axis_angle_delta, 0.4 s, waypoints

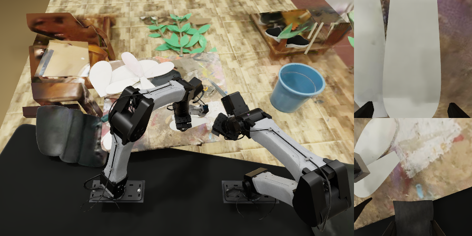R 227 -144 99, 33 25 -91, -39 -84 -37, 37. L 301 5 26, -1 2 -100, -99 -17 1, 82. Camera -144 6 843, 50 2 -87, 1 -100 -2

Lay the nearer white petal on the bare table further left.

right position: 0.0 0.0 0.0; rotation: -0.71 0.59 -0.38 0.3; gripper: 3.2
left position: -0.5 0.3 -1.8; rotation: 0.56 0.83 -0.02 1.0; gripper: 8.1
